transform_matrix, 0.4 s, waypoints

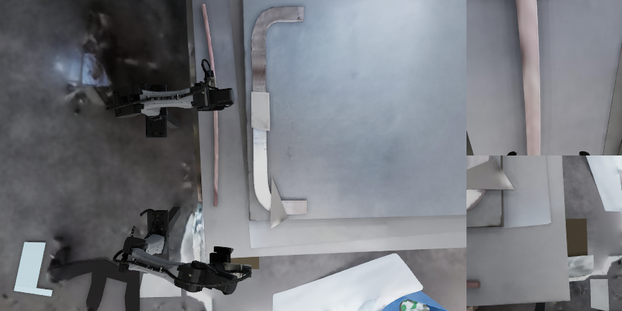R 279 -299 310, 48 0 -88, -2 -100 -1, 92. L 235 268 93, 19 1 -98, 98 4 19, 37. Camera 240 68 2000, 3 0 -100, 100 -2 3
right matrix: 0.878 -0.020 0.478 0.279 -0.024 -1.000 0.003 -0.299 0.478 -0.014 -0.878 0.310; gripper: 0.092
left matrix: -0.040 0.980 0.195 0.235 0.999 0.038 0.010 0.268 0.003 0.195 -0.981 0.093; gripper: 0.037

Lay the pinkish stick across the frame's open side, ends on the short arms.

right gripper: 0.093
left matrix: -0.040 0.991 0.130 0.237 0.999 0.039 0.006 0.268 0.001 0.130 -0.992 0.012; gripper: 0.036
